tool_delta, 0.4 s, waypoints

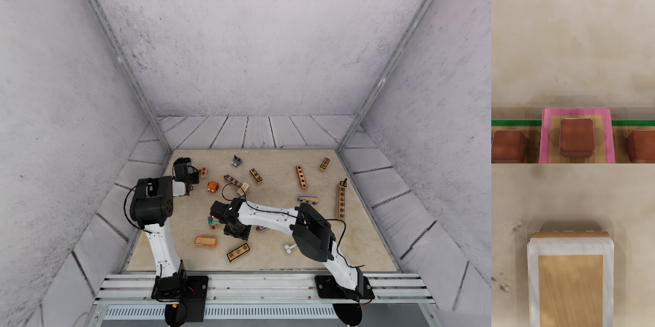R -33 756 232, 0 100 0, 96 0 -28, 57. L -310 755 571, -6 59 81, 100 0 8, 31. Camera 784, 0 76 65, 100 0 0

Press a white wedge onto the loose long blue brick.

R500500501500499499443 L500499499500502500526
